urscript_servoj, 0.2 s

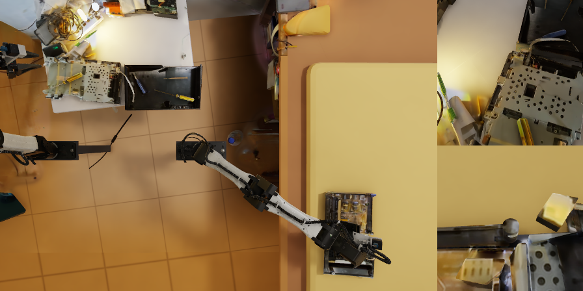R joints -123 147 149 -45 -21 -20, -301 -891 174, -7 -77 -64, -100 7 3, 43. L joints 13 95 87 -84 54 91, 311 243 234, 17 -79 -59, -98 -22 1, 33. Camera 24 -369 1300, 0 -1 -100, 0 -100 1
servoj([-2.1422, 2.5592, 2.5936, -0.7852, -0.3687, -0.3547]) # right
rq_move(138) # right
servoj([0.2280, 1.6547, 1.5199, -1.4658, 0.9398, 1.5882]) # left
rq_move(164) # left

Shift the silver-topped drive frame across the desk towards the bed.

servoj([-2.1463, 2.2023, 2.0641, -0.6901, -0.3837, -0.2677]) # right
rq_move(135) # right
rq_move(165) # left
